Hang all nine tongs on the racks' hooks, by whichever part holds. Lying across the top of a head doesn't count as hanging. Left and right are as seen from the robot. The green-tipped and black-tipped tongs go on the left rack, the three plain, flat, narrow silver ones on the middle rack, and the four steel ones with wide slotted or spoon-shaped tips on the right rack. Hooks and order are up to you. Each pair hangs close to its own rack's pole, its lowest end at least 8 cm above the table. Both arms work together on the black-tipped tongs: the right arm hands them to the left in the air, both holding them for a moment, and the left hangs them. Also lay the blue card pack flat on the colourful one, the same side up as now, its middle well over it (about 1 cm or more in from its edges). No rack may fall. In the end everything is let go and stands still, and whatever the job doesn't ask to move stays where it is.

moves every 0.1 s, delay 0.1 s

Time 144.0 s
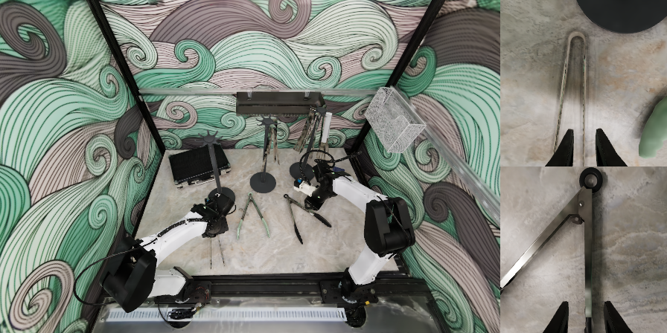C549 R570705368480597513564503577032 L466704338492596528596499530021

hold
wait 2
L499509503500501500500
L499517505
L499522507500502501500
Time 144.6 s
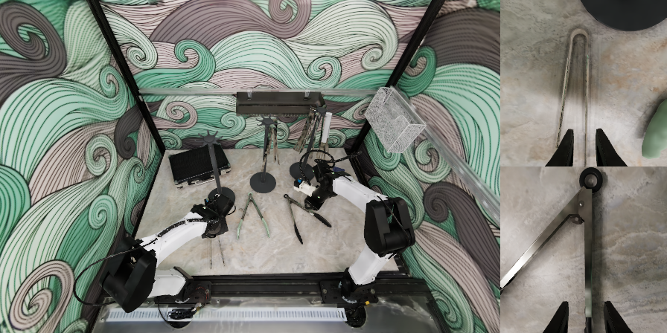C549 R570705368480597513564503577032 L465705337492596527595500530021

L502520510
L504516510502503499500
L505513509502502498500
L505511507
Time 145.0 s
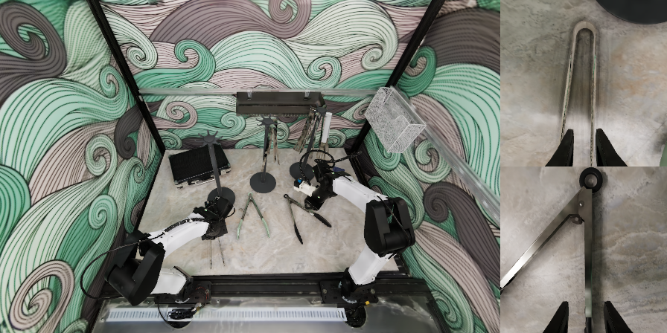C549 R570705368480597513564503577032 L464711338490596525596502529021

L505511506
L505511505
L504511505
L504511505
